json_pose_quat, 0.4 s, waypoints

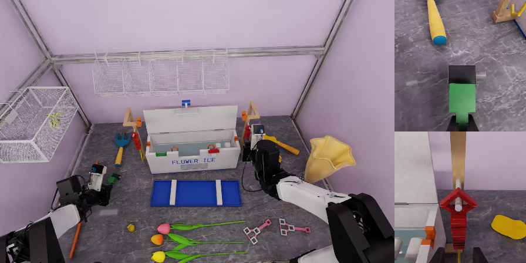R 439 -222 179, 95 1 -31, 1 -100 0, 30. L 334 354 54, 72 -21 -67, -24 -97 4, 9. Camera -62 11 809, 67 -3 -74, -5 -100 -1
{"right": {"position": [0.439, -0.222, 0.179], "rotation": [0.003, -0.808, -0.006, -0.589], "gripper": 0.030}, "left": {"position": [0.334, 0.354, 0.054], "rotation": [0.067, 0.907, -0.104, 0.403], "gripper": 0.009}}

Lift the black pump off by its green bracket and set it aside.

{"right": {"position": [0.439, -0.223, 0.178], "rotation": [0.003, -0.807, -0.007, -0.590], "gripper": 0.031}, "left": {"position": [0.336, 0.361, 0.040], "rotation": [0.076, 0.869, -0.151, 0.464], "gripper": 0.000}}
